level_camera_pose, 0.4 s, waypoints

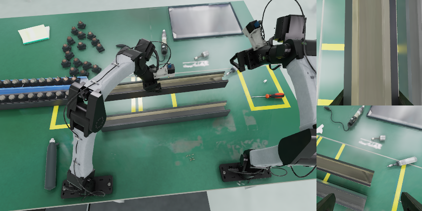R 309 540 515, -30 72 62, 90 1 43, 91. L -10 710 511, 46 88 10, 14 4 -99, 57. Camera 837, -1 87 50, 100 2 0
R577635379470572562590501543091 L498678378546588510514504401057

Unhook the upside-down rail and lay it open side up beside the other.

R585633369485581556597501524092 L497693374548588504511498401017
